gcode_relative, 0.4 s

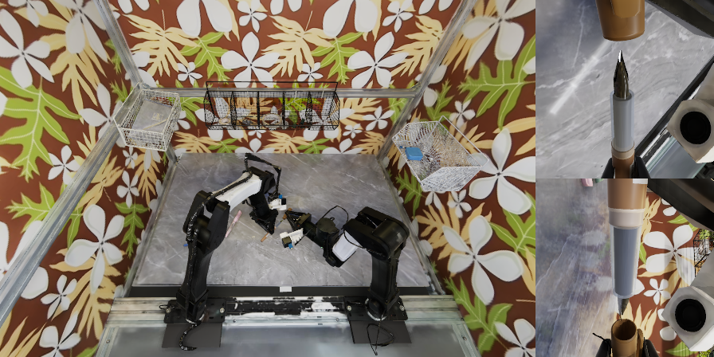R 327 -28 94, 71 69 -15, 11 10 99, 16. L 254 49 100, -44 -32 -84, -56 -64 53, 10. Camera -119 67 884, 63 -1 -78, -1 -100 0

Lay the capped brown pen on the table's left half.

T1 G91 G1 X-6.0 Y7.4 Z0.6 A0.0 B0.1 C1.6 S0.0
T2 G91 G1 X0.0 Y0.0 Z0.0 A-0.1 B0.1 C0.0 S0.0
